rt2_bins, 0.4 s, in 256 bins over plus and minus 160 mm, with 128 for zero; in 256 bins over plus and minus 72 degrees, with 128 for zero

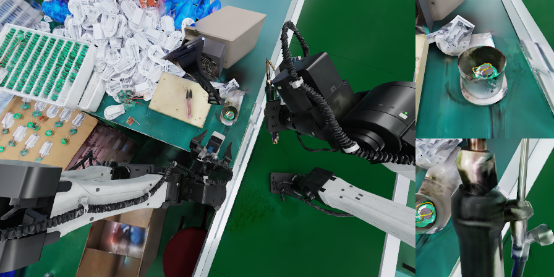R 202 -163 160, 42 8 -90, 18 -98 0, 32. L 133 -19 70, 85 -39 -36, -43 -90 -2, 84. Camera 51 0 552, 17 3 -99, 5 -100 -2

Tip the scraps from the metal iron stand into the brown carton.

0 128 127 127 127 128 128 255 130 127 127 128 127 128 29
